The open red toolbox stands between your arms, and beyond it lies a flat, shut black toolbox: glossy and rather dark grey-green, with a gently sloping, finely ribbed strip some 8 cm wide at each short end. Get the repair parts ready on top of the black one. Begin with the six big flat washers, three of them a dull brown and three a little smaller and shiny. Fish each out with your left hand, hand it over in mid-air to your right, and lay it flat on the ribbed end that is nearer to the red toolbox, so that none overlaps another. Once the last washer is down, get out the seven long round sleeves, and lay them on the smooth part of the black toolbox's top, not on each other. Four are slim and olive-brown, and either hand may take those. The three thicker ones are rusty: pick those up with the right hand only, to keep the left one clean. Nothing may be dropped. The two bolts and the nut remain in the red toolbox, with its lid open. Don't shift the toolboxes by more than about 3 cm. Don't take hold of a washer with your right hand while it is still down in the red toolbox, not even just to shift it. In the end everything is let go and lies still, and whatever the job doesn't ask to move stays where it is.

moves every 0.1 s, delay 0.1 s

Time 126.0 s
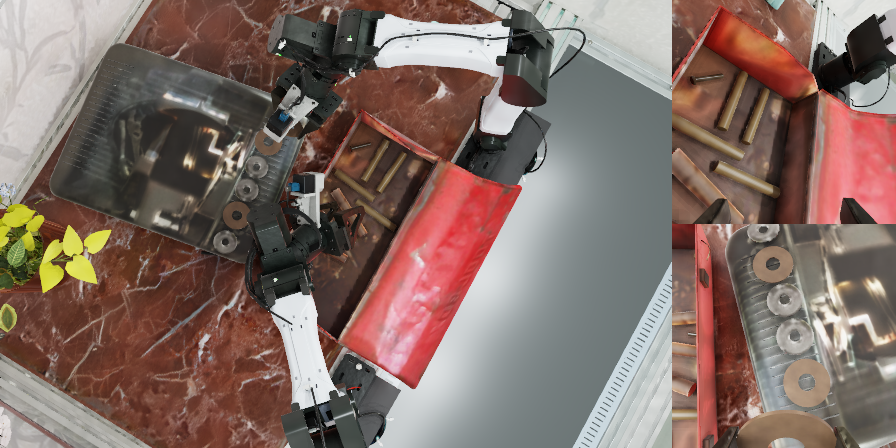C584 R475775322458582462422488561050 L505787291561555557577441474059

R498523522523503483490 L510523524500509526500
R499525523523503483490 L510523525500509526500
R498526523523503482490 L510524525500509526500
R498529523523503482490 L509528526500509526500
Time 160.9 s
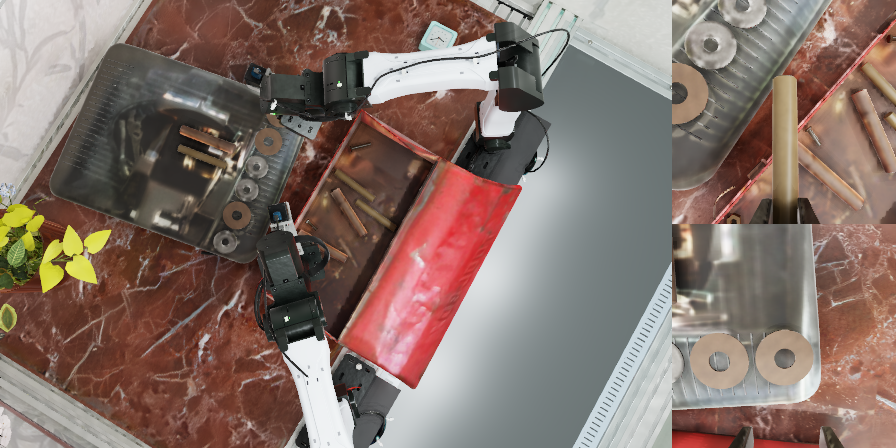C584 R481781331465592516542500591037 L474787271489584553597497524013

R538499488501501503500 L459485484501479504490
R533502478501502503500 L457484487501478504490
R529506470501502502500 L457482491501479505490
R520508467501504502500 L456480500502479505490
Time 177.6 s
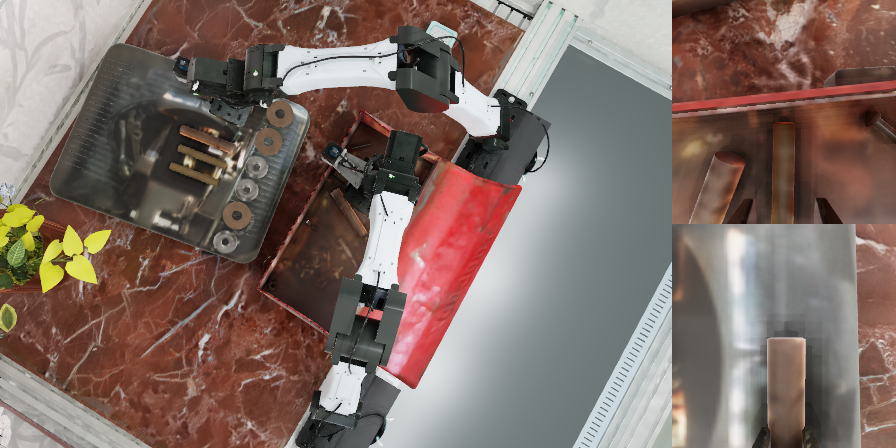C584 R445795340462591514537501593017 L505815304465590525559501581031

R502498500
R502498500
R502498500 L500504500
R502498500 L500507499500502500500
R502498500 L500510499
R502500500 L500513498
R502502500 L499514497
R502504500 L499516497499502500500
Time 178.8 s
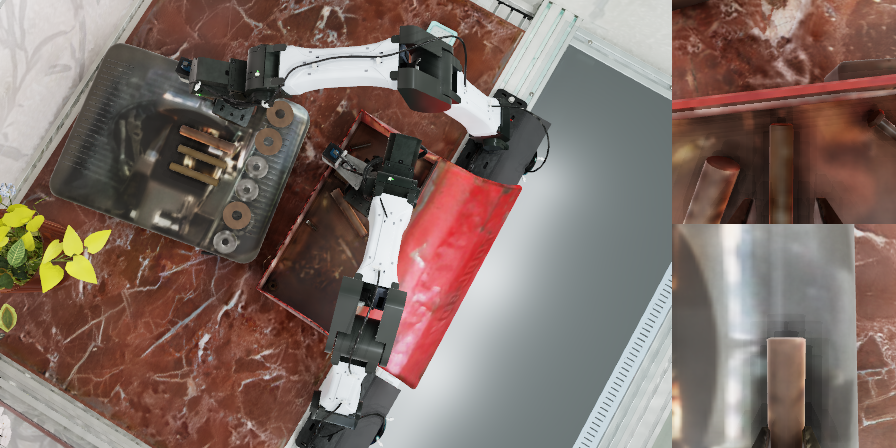C584 R446796340463592514537501593017 L505817304465590527560500580031

R498501501 L500511496
R497501500 L500510496
R498501500 L500507497
R498501500 L501503499
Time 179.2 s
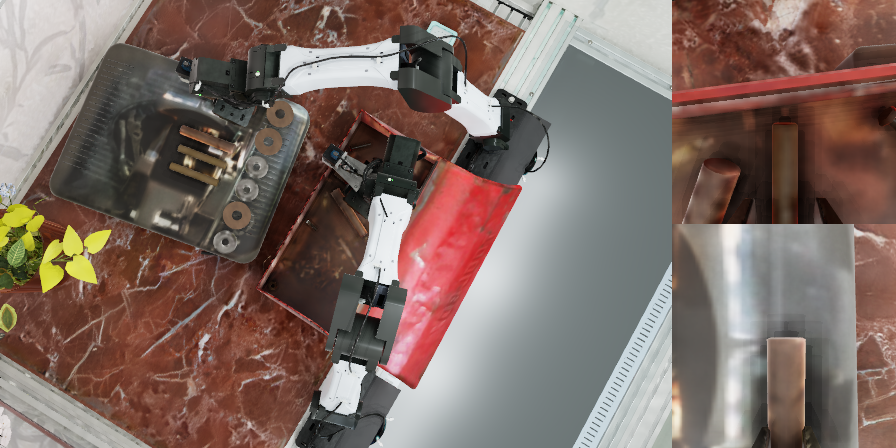C584 R446796340462592514537501593017 L505820303465590525561502579031

R499502500
R499502501
R499502501
R499502500
hold
R499502500
R499502501
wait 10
R499501500501500499514 L500500500500500500468
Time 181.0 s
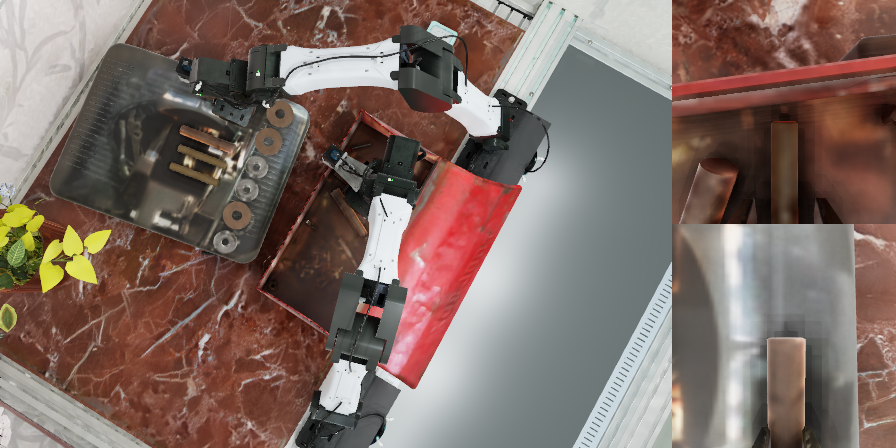C584 R446796340462591514537501593017 L505820303465590526561501579031

R500501500500500499511 L500500500500500500468
R502502500500500498509 L500500500500500500487
R504503499 L500500500500500500487
R505504499500500497500 L500500500500500500487
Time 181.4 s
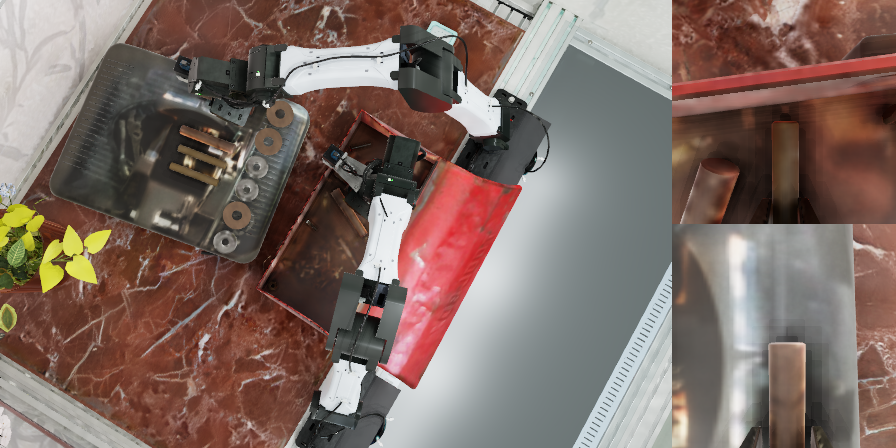C584 R445795340460590514537501593027 L505820303465590525561501579014

R505503499500500497500
R504503499
R503503500
R501502500
hold
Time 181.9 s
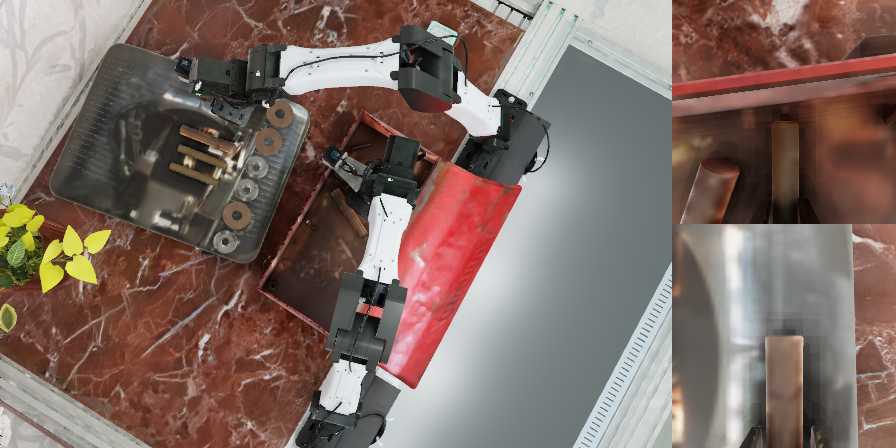C584 R446795340462591514537501593027 L505820303465590525561501579014

hold
hold
hold
hold
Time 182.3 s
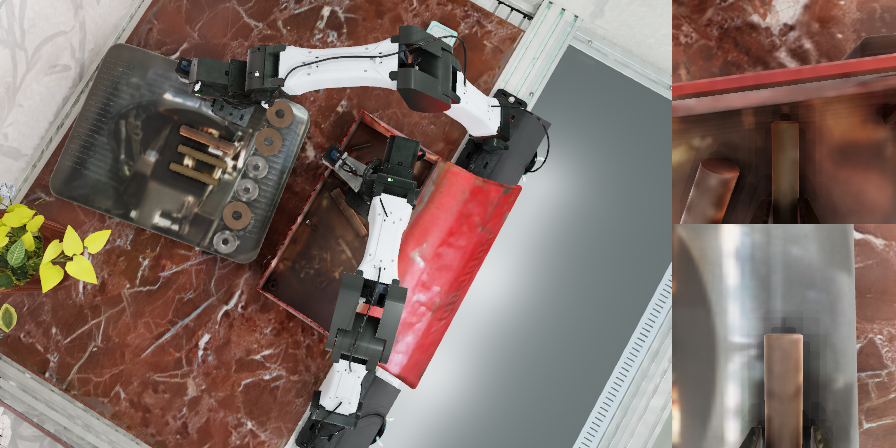C584 R446796340462591514537500593027 L505820303465590525561501579014

R500495500500500500506 L500497502
R500490500500500500506 L500494504
R500486500 L501490505
R501484500 L501486507
R508480499500502499500 L501482508
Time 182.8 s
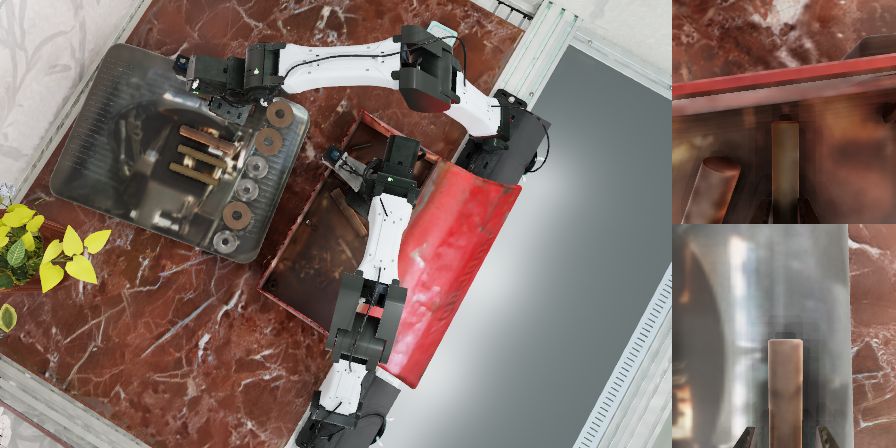C584 R445792340461591515537501593033 L505819303465590525561502579014

R515475499500503498500 L501480506
R528475498499505497500 L504471501
R538470498499506499500 L508462498
R534471498499505501500 L507463498
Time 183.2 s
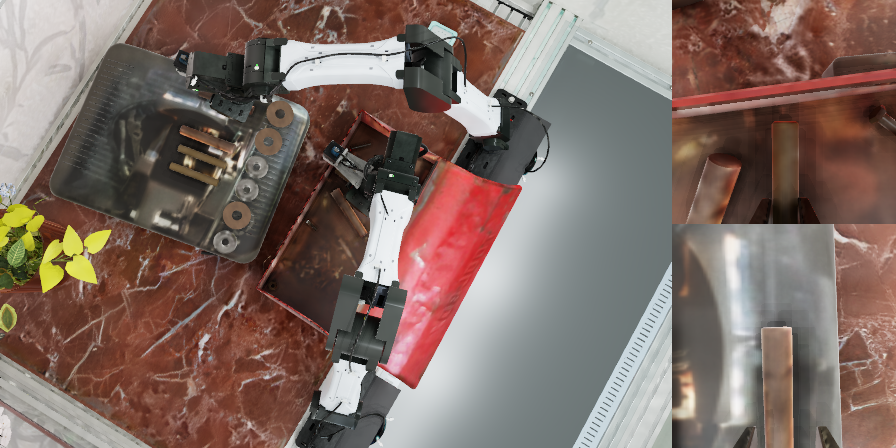C584 R449789340465593516540499592033 L505816303465591523561504579014

R536474497499505501500 L505454494504499499490
R535481496499505501500 L502447488505499499490
R541489496499506499500 L499441483505498499490
R532490496499505500500 L499450488504498499490
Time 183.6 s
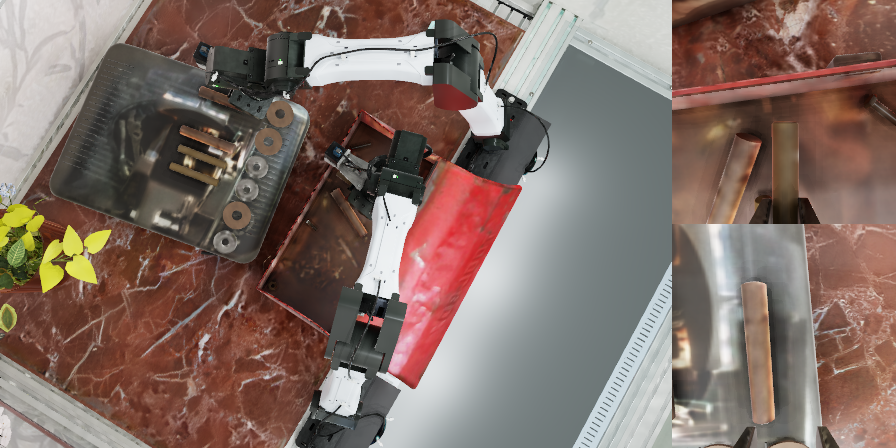C584 R460784340467593517544500590033 L506806300465591523561503579014

R530487495499505502500 L490459484503497500490
R532488495499506502500 L481466481502497500490
R539490495499506501500 L472466475502497500490
R529489495499505502500 L476470480503497500490
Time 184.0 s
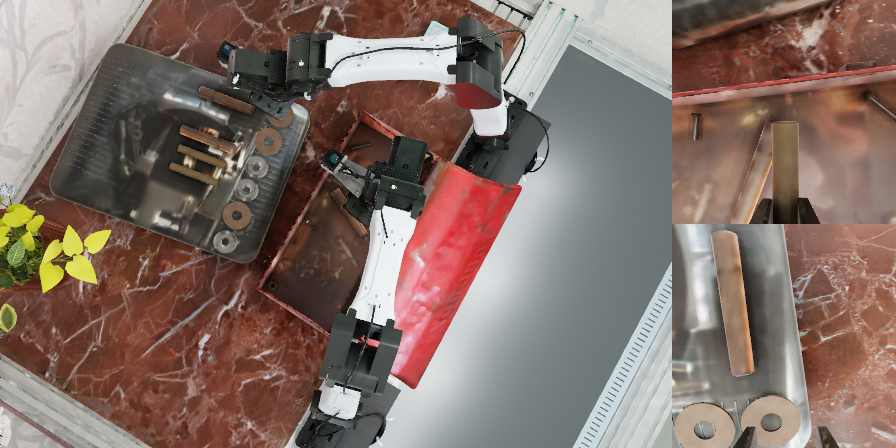C584 R469783340469594517549500587033 L503798294465591523560503580014

R529489495499505502500 L472474480503497500490
R532492494499506501500 L470480479
R539494492499507500500 L464483474501498500490
R531493493499506500500 L472482483503499500490
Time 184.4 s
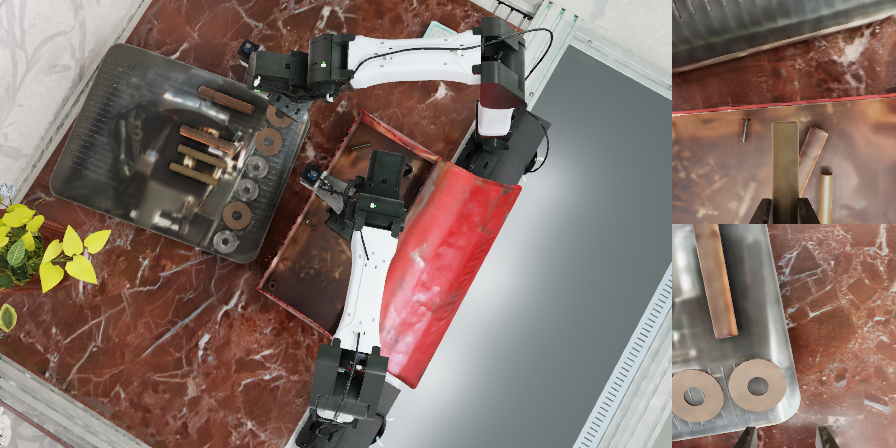C584 R478781338470594518553500585033 L493794286464591520556504583014

R531493491499506501500 L473480485504499500490
R533497489499507500500 L473482483503500500490
R539500486499507499500 L466482477503499500490
R531497489499506500500 L472483484504499501490
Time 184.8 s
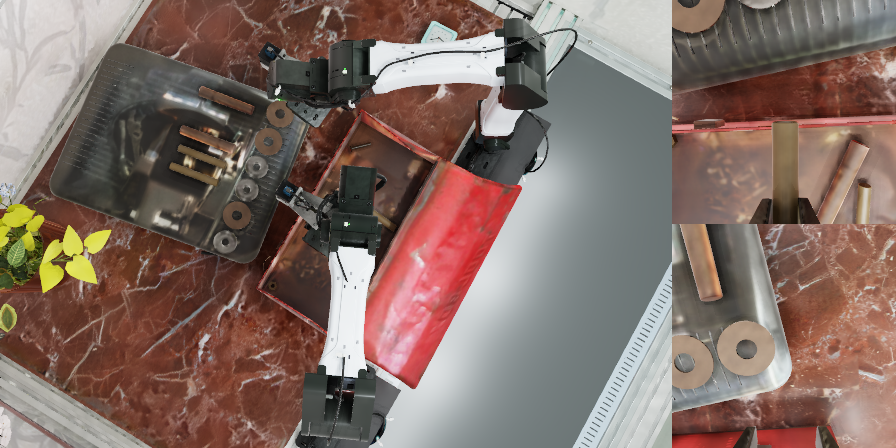C584 R486781335472594519558501582033 L484791279464591519554504584014

R528498487499507500500 L473482485504500501490
R529502484499508500500 L472483485504500501490
R533505478499508499500 L465483479503499500490
R527503484500507499500 L473484485504499501490
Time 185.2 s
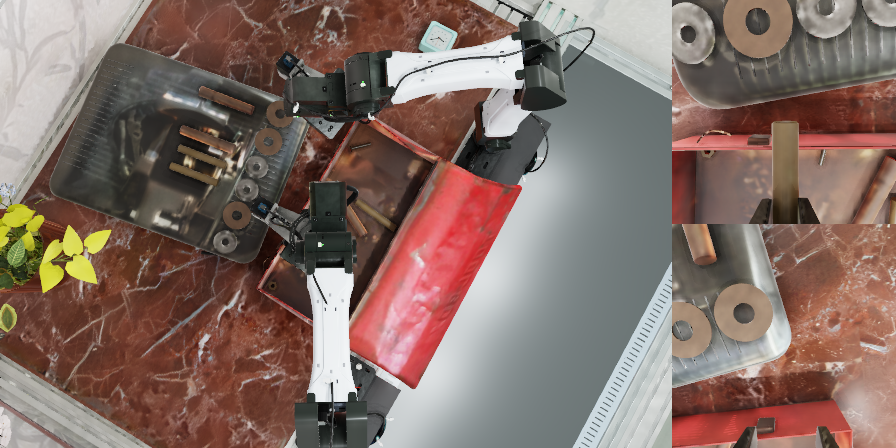C584 R492782329473594519561502579033 L474789273463591518551504586014

R523502484500509500500 L474483487504500501490
R522505481500510499500 L471484487503501501490
R525507475499510499500 L464484484503499500490
R521505482499508499500 L471484488504500501490
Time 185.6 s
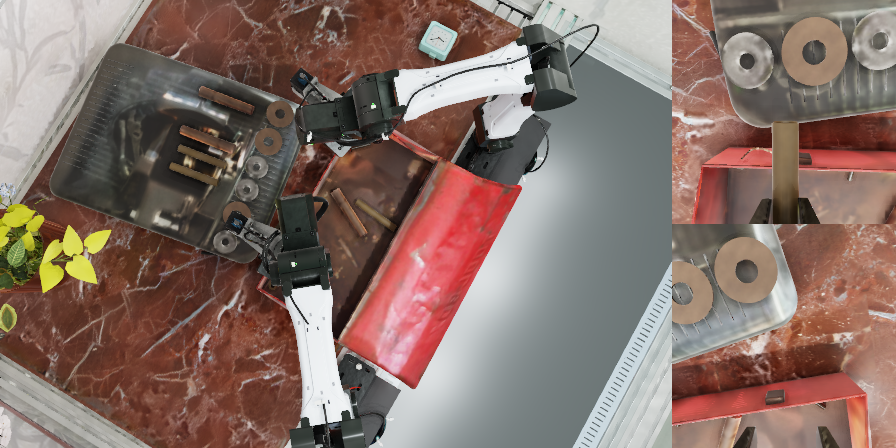C584 R497783321475595519565502576033 L464786267463591517547503588014

R519506483500509499500 L472484496504501501490
R517507480500510499500 L468484502503502501490
R518510473500510498500 L458482505504500501490
R515510482500508498500 L466482508504500502490
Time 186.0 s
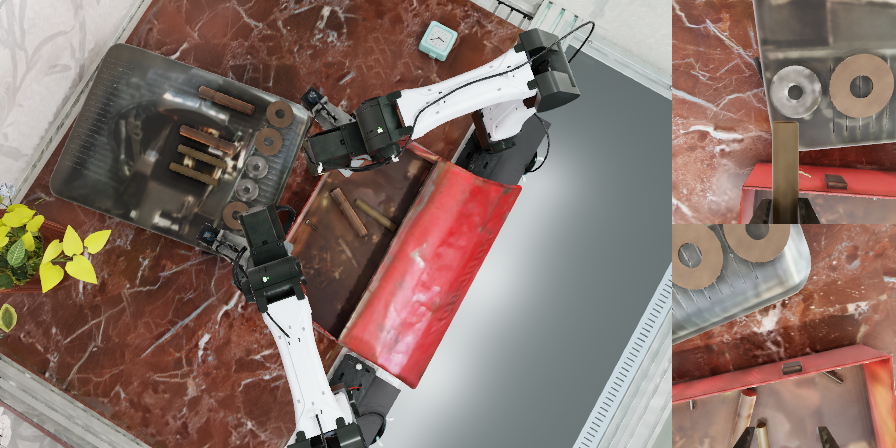C584 R500784312476595518570504572033 L454784264463592515545503589014

R513512484501509497500 L471483519504501502490
R512511481501510498500 L471484528504501502490
R513513473501509497500 L464483535505500502490
R511508481501508498500 L471485525504499502490
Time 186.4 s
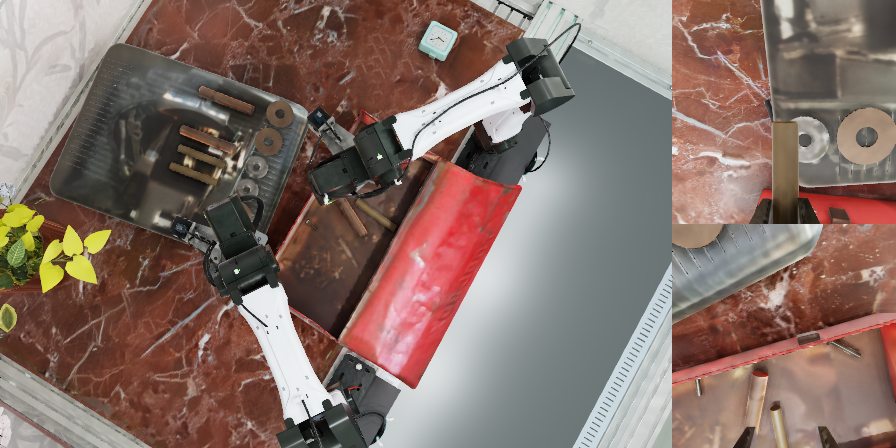C584 R502789304480596519574502567033 L445782270463592515544503590014

R509507481501509499500 L476486527504499502490
R510509478500509499500 L478486532504499502490
R511511474501508499500 L476486536504499502490
R511517473500508498500 L474490538503498502490
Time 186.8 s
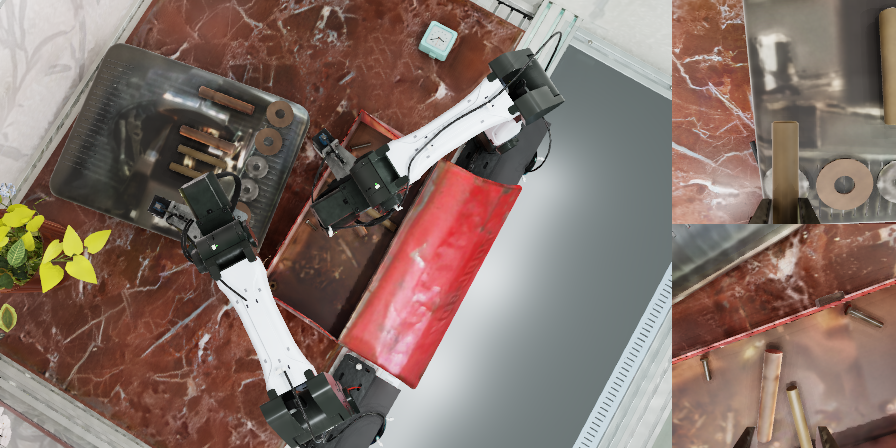C584 R503792295482596520577502563033 L438781279463592515543502590014

R510520473500509499500 L474492536503497502490
R509519476500509499500 L476492532503497502490
R507522481499508499500 L477502528503496502490
R505522486498507500500 L479508525502496502490
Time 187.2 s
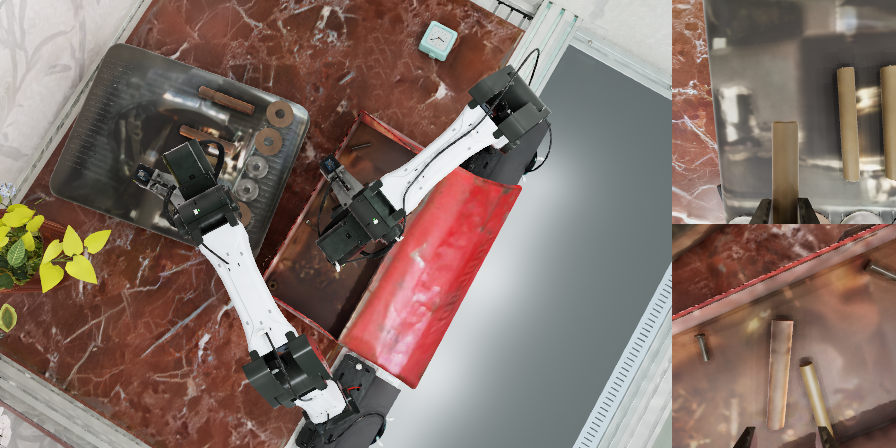C584 R505799287485596522581499558033 L432783291463591515542502591014

R505521490498506500500 L479513524502496502490
R507517494499504499500 L482507518503496502490
R509518498500503498500 L486505512504496503490
R509517501500502498500 L488502508505497504490
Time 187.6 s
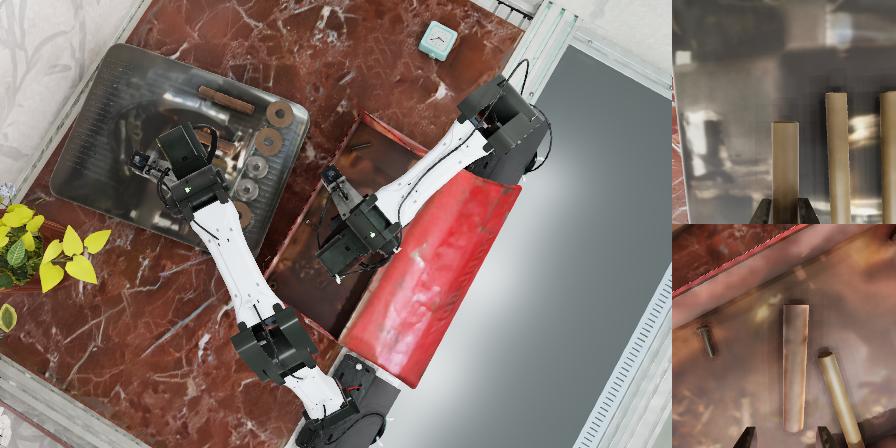C584 R504804284484597520584503555033 L429790295464593512541504591014

R510517502501502497500 L488503508506497504490
R509516502501501497500 L489508505505497504490
R509513502 L489505505504497504490
R510512503 L489501506505497504490
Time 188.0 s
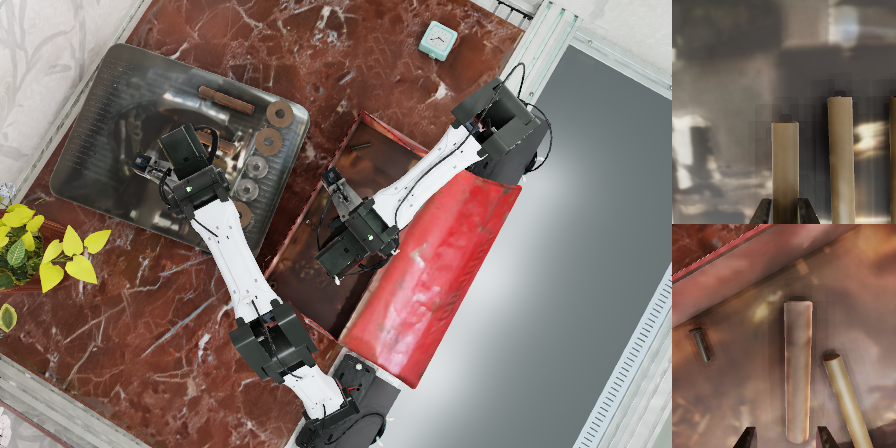C584 R504807284484597520584503553033 L429795296464593512541504591014

R510512503 L489498507505497504490
R510512503501500497500 L490501505504497504490
R511513504501500497500 L490503504504498503490
R511512504501500497500 L490503504504498503490
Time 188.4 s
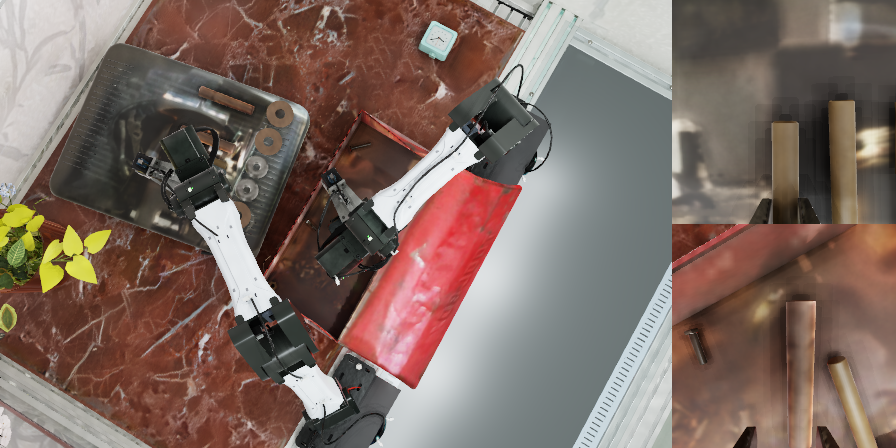C584 R504809284484597520585503553033 L429797296464592513540503591014

R511510504501500497500 L490499504504498503490
R510507503501500497500 L490496504504498503490
R510506503502500497500 L491496504504498503490
R511506504502500497500 L491496504503498503490
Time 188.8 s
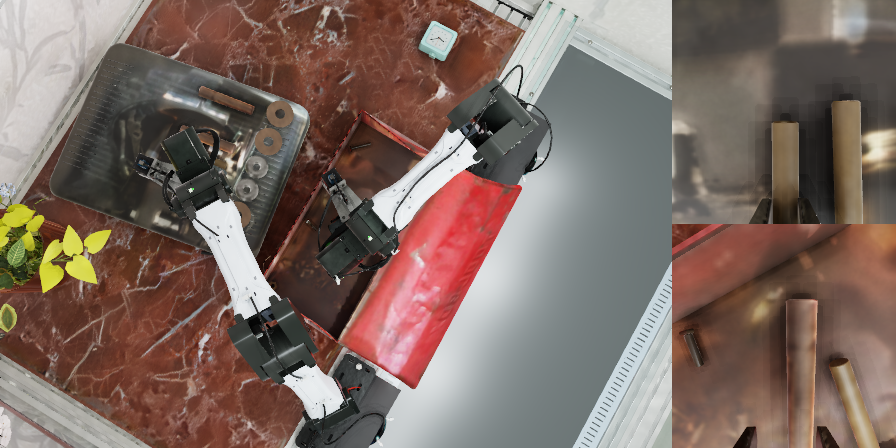C584 R504810284483597520585504553033 L429797296463592513540503592014

R511506504502500497500 L491496504503498503490
R509504504502500497500 L492496503503498503490
R506502503 L494497501502498502490
R503500502 L497498500
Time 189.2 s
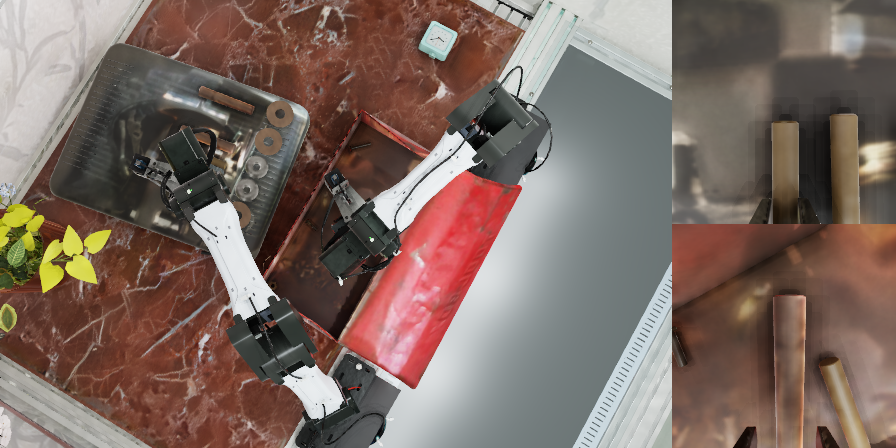C584 R506811284485597521585502553033 L427797297462591516539501592014

R503500502 L499497500
R503500502 L500498500
R503500502 L500498500
R502500501
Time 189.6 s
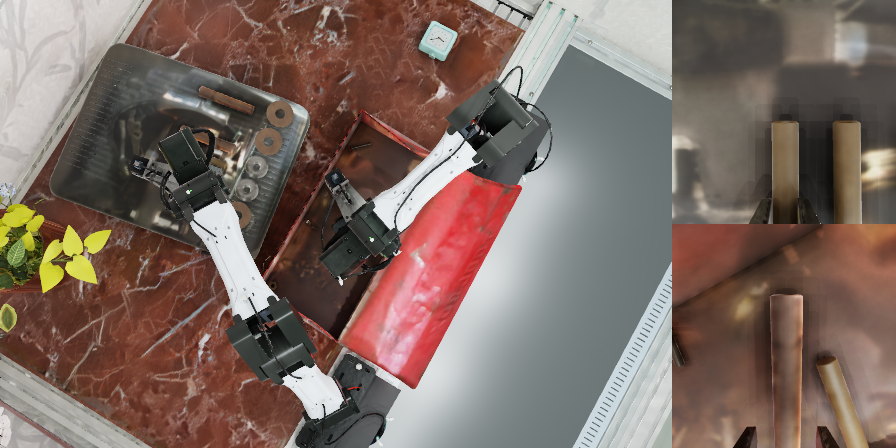C584 R506812284486597521585501553033 L426797297461591515538501592014

L500498500
hold
hold
L501498500
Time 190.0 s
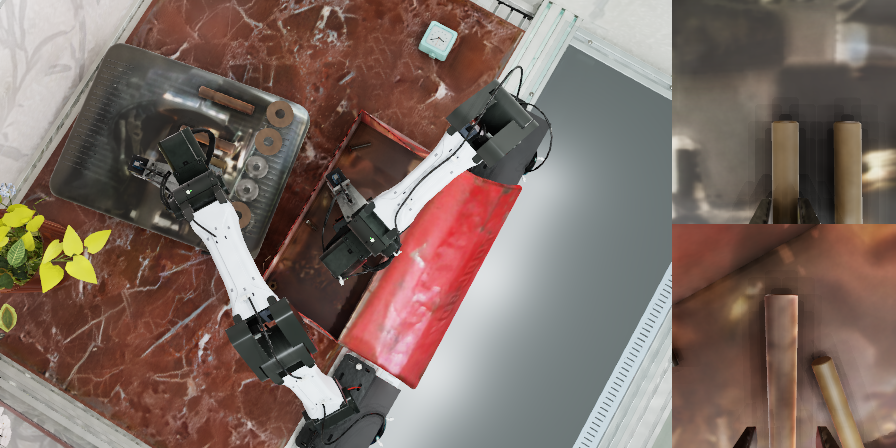C584 R507812285486597522585500553033 L426797297461591515538501593014

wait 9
R497500500 L500498501
R496501500 L500498501
R496504500 L500498501
R496506500 L500498501
R496509500 L500498501
R495511500 L499498501
R496510500
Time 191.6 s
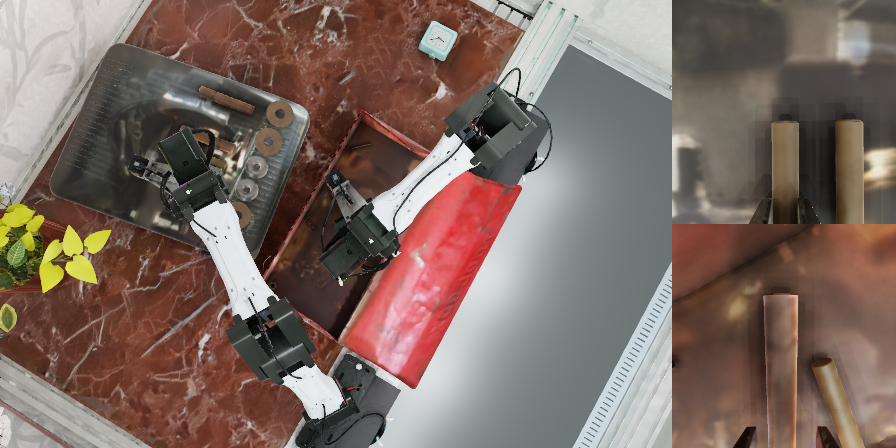C584 R507813285487597522585499553033 L426797297461591515538501593014

R496511500
R496511500
R496511500
R496511500 L501503500
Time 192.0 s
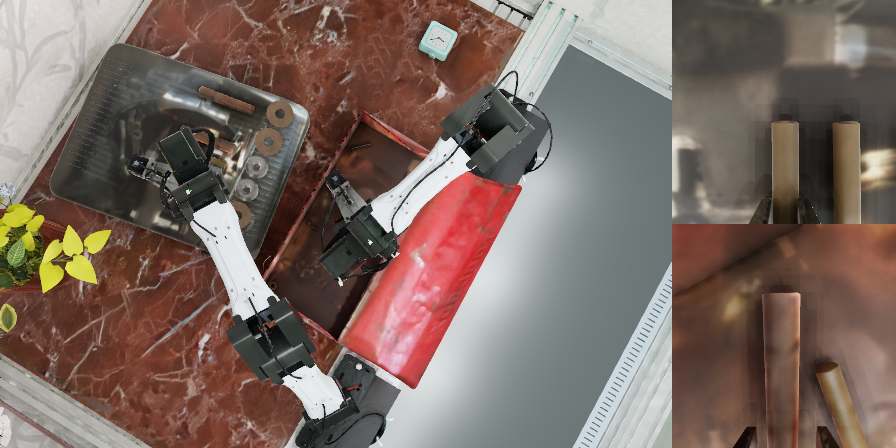C584 R507815285487597522585499553033 L426797297461591515538501593014

R496510500 L501506501
R496508500 L500507501
R497506501 L500507500
R496504500 L500507500
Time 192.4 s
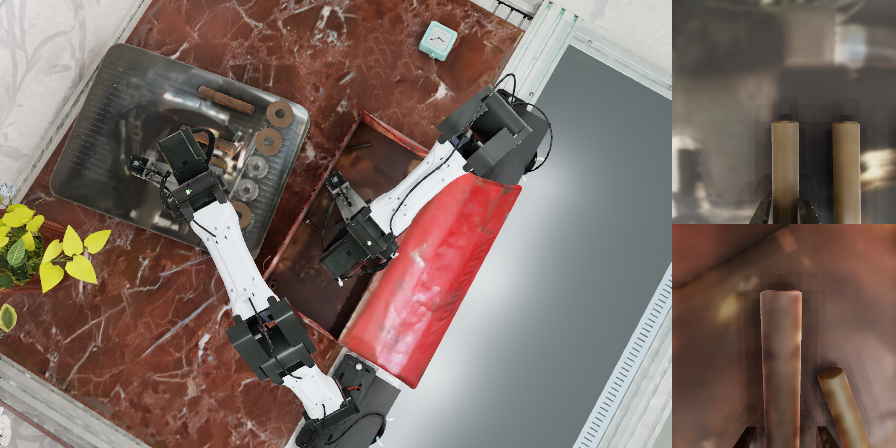C584 R507817285487597522585500553033 L426797297461591515538501593014

R497503501 L500507500
R497503501 L500507499
R497503501 L500507499
R498503500 L501507499
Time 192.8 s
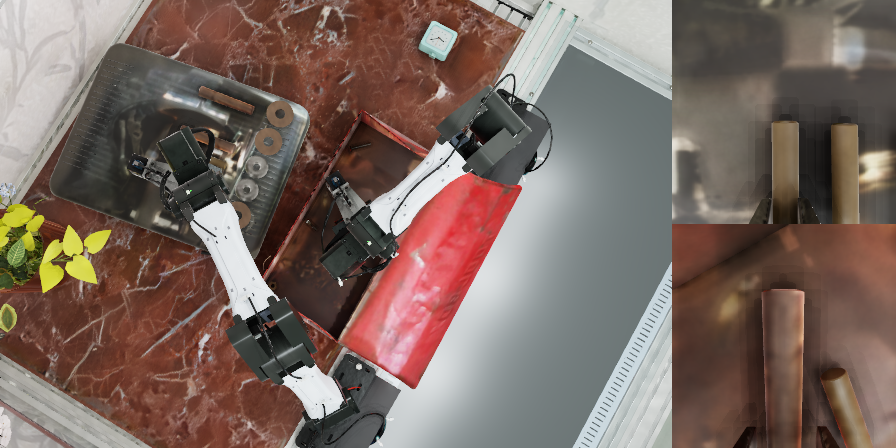C584 R507818284486597522585500553033 L426797297461591516538500593014

R498502500 L501505500
L500502500
L500502500
L500502499
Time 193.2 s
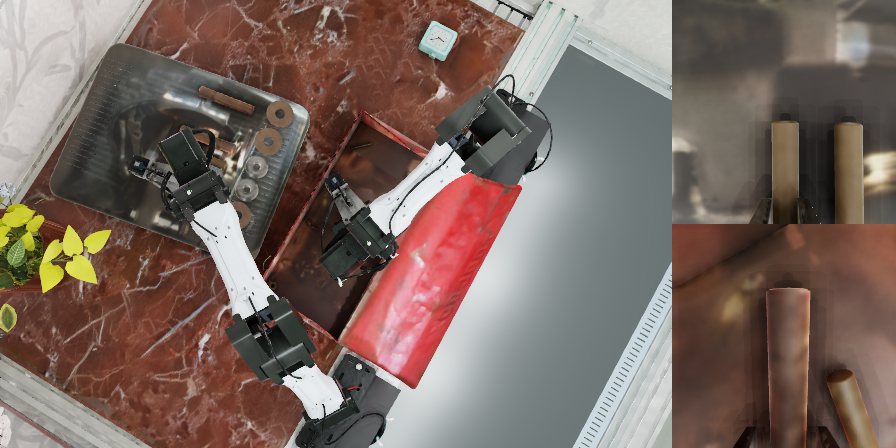C584 R506818284486597521584501554033 L426798297461591516538501593014

L501502500
L500502500
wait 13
R500500501500500500468 L501501500500500500514
R500500501500500500468 L501501500500500500509
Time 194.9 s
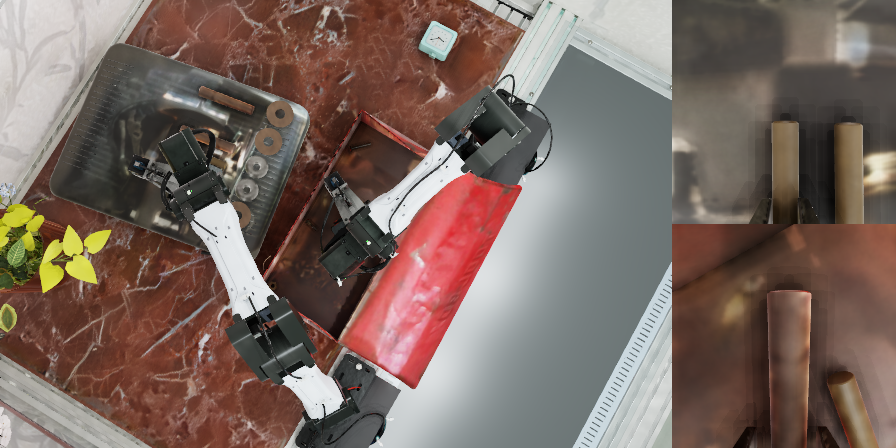C584 R506818284486597521584500554017 L426798297461591516538501593014

R500500500500500500485 L500501500500500500507
R500500500500500500485
R500500500499500500485
hold
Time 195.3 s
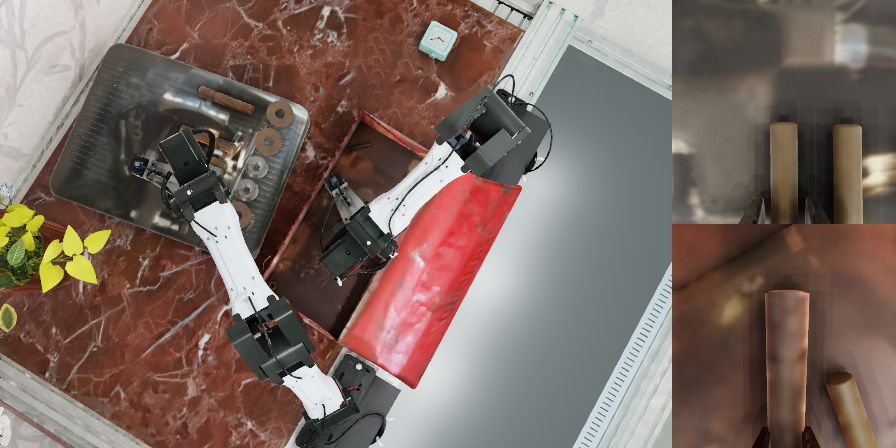C584 R506818284486597521584500554016 L426798297460590516538500593022

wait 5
R498494499 L501494499499500500510
R497489498 L501488499499500500510
R497477498 L502475496499501500506
R497466498 L503463494
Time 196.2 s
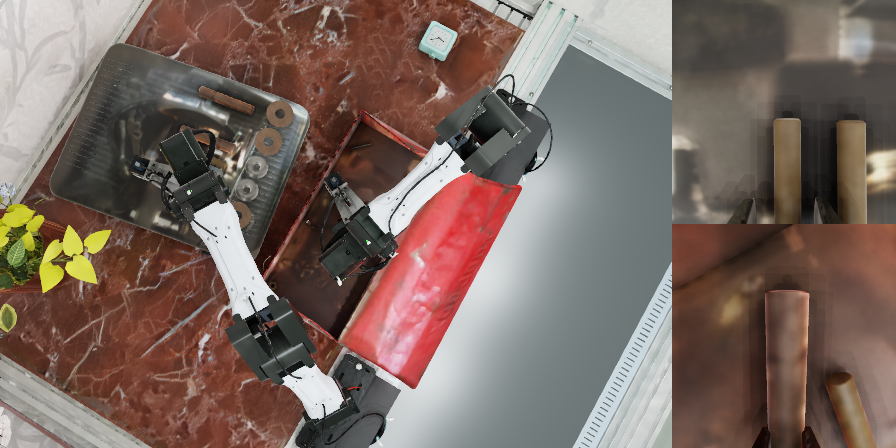C584 R506818285487597522584499554016 L426797297461591515538501593032

R497453499499498501490 L510462483500502499500
R498444501499497502490 L517463472
R500439504499496502490 L523462463500503498500
R500443515500495502490 L526466460501504498500
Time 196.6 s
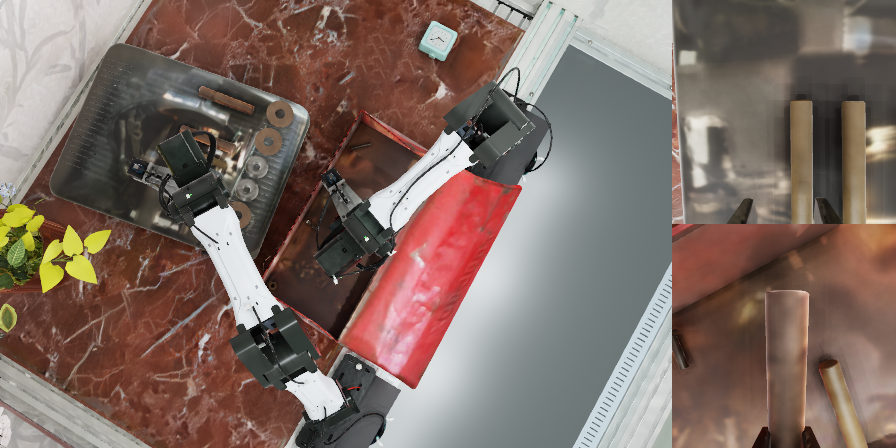C584 R505807285487597520584500555016 L430790291462592513539503592032

R500449525501494501490 L527473460501504498500
R500453532501493500490 L527481459500504497500
R499462523501493501490 L519486472501503497500
R497467524500492502490 L521487474501504497500
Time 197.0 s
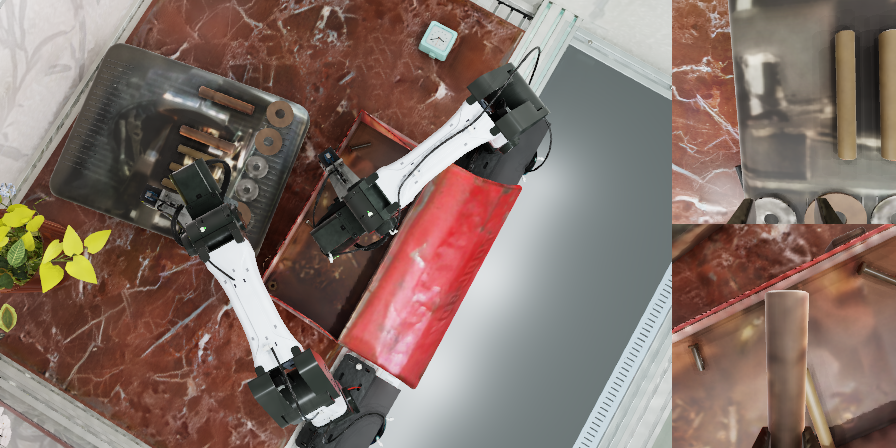C584 R504796294487597521582499557016 L437785278465593513541503591032

R495470529500490502490 L524488473501504498500
R494470537500489503490 L530489466501504497500
R496475529500491503490 L523487475502503498500
R498479528500490502490 L527488482502503498500
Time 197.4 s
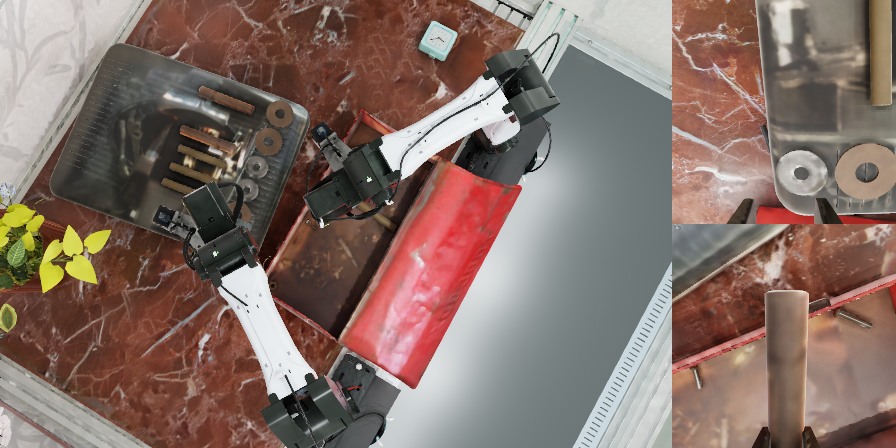C584 R502789305485597519579500561016 L443784269467594512543504590032

R497482530500488501490 L535494486501504497500
R495481537500488501490 L545498484500505496500
R495482528500490503490 L535495486501503497500
R490481524499488504490 L533495493502501497500
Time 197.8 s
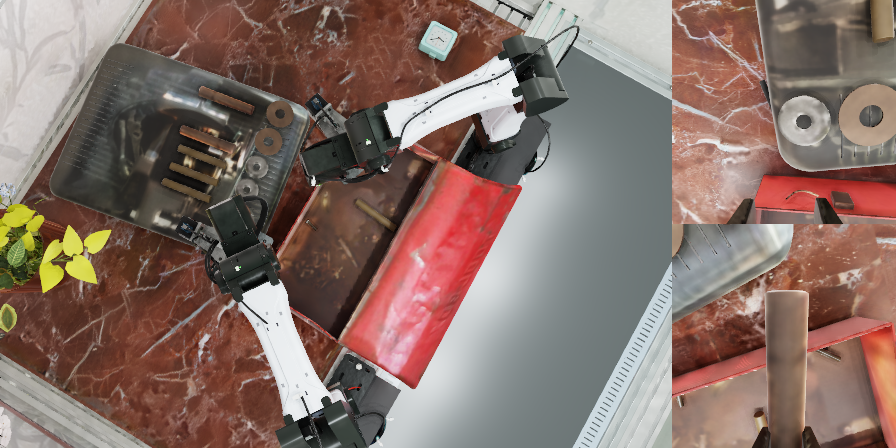C584 R501787316486597519575498566016 L454785265470595512549504587032

R486482524499486503490 L536499500501501496500
R481480532499486504490 L545503503500502496500
R481479523499489505490 L535501500500500496500
R471478515499488507490 L532501503501499497500
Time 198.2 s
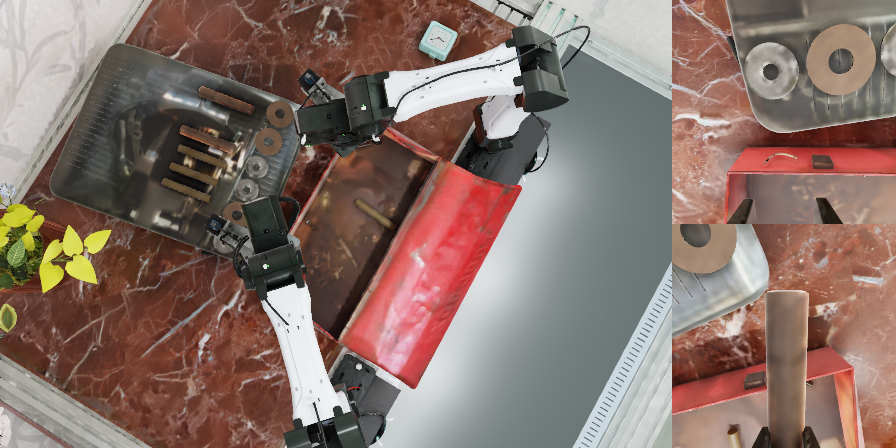C584 R500785327488598518570496572016 L466787267473595513553503585032

R461478512499487507490 L532502507500499496500
R454481515499486506490 L538506511500499496500
R463485512499490505490 L530505509499500497500
R461487504499489505490 L529504511499499497500
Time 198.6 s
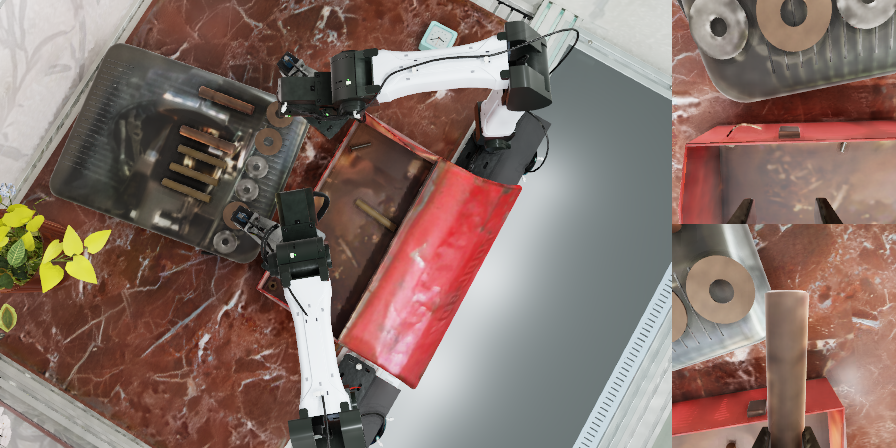C584 R491783333485598516563497578016 L476789270475596513555503583032

R456487498499488506490 L530503514500499496500
R447486497499488506490 L536503519500499496500
R459488497499491506490 L529501515501499496500
R461488495499492505490 L530500514501499496500
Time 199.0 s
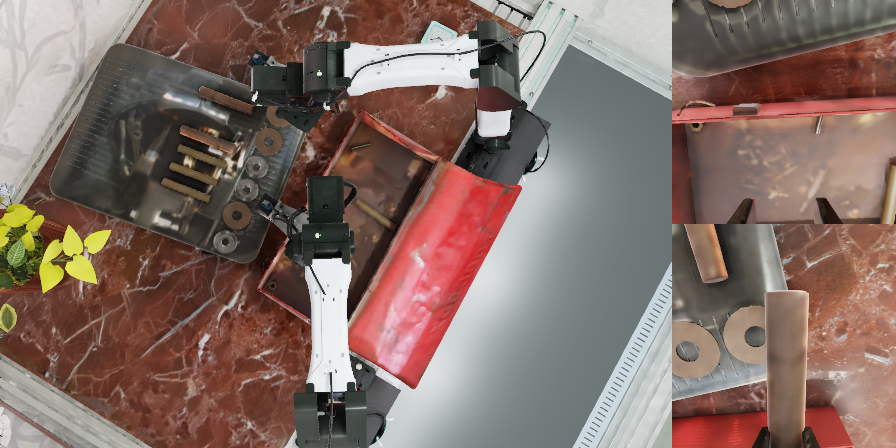C584 R478782333483598514555498584017 L486793275478597511557504582032

R461489493499492505490 L532501515501499496500
R453488490499491505490 L538502520501500496500
R464491491499493505490 L531501515500500496500
R467492490499493504490 L530503514500499496500
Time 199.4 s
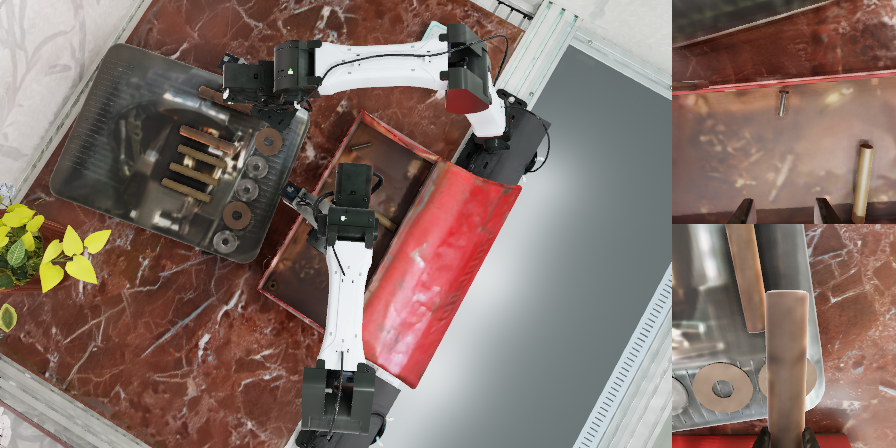C584 R467782333481597512549499587017 L496796280480597511559503581032

R469492490499494504490 L531504515500499496500
R460492489499493505490 L537507518500500496500
R469493490499494505490 L531505513500500496500
R471498488499494505490 L528510512500499496500
